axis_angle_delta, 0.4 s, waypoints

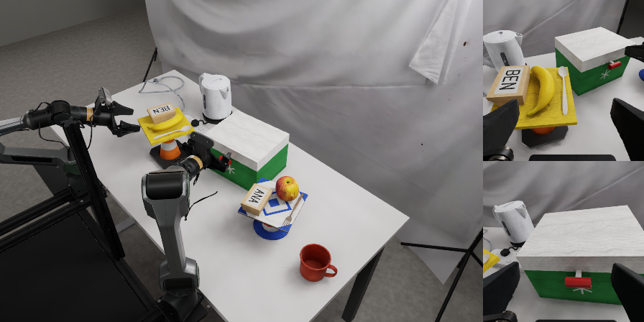R 343 -21 210, 88 38 -29, 33 -92 -19, 98. L 196 237 259, 88 -28 -39, -31 -95 0, 99. Camera -230 -798 1037, 49 55 -68, 75 -67 0

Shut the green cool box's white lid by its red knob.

right position: -0.2 -0.3 -0.3; rotation: -0.75 0.47 0.47 0.6; gripper: 10.0
left position: 0.0 0.0 0.0; rotation: -0.59 -0.81 -0.02 0.1; gripper: 10.0
